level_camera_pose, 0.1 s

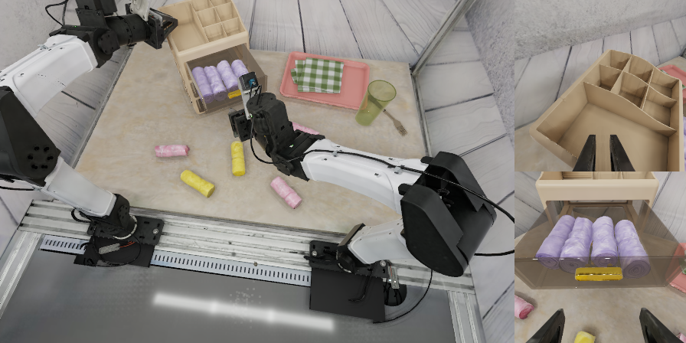R -31 510 420, -39 38 84, 91 0 42, 71. L -223 416 622, 56 35 75, 80 2 -60, 13. Camera 708, 0 91 42, 100 0 0
R492627355461538584591500542071 L444604405556535575580502440013

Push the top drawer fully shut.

R491627356461537584591500543072 L443609406554540575581500442012
